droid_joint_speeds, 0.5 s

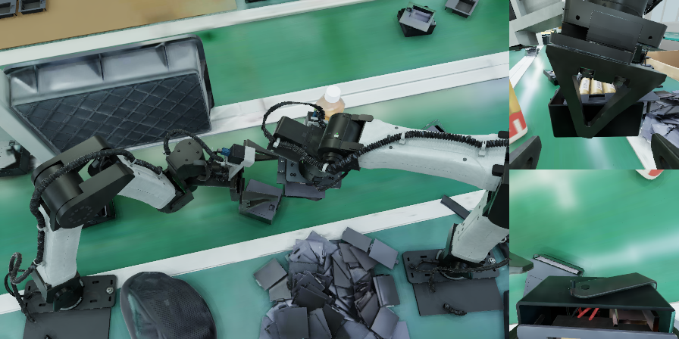R joints 64 99 81 -59 11 70, 193 -105 126, 27 10 -96, -12 -98 -14, 82. L joints -54 122 49 72 44 0, 193 -42 125, -13 -99 -1, -99 13 1, 94. Camera -148 7 884, 43 -1 -90, -7 -100 -2

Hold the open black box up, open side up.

[0.00, 0.00, 0.00, 0.01, 0.00, 0.00, 0.26, -0.03, 0.06, 0.09, -0.03, -0.01, 0.00, 0.00]
